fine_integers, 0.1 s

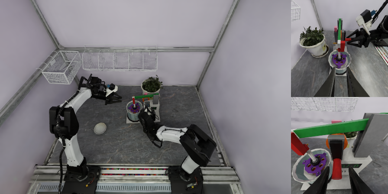R 365 -76 171, 96 3 -26, 3 -100 1, 46. L 406 109 224, 5 -92 -39, -100 -5 -1, 24. Camera -132 -64 886, 64 0 -77, 0 -100 0
36479,-7633,17071,-24830,-446,-18998,4605,40644,10854,22351,15400,-14764,10225,2365

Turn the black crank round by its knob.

36900,-7058,17944,-24551,-492,-18968,4602,40642,10851,22357,15377,-14752,10232,2370
